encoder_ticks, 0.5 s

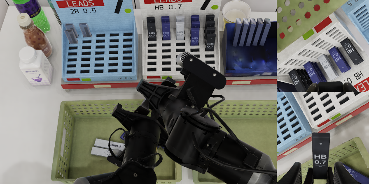R joints 62 99 -96 -35 63 98, 307 33 252, 65 20 -73, -28 -83 -48, 25. L joints -66 88 -52 79 54 102, 315 77 170, 88 -1 -48, 28 83 49, 19. Camera -3 -3 879, 44 14 -89, 10 -99 -10
2753,3173,954,1644,2759,3161,25,1294,3051,1461,2950,2668,3211,19

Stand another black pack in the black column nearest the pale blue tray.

2752,3174,954,1644,2758,3160,25,1291,3047,1460,2954,2671,3212,13
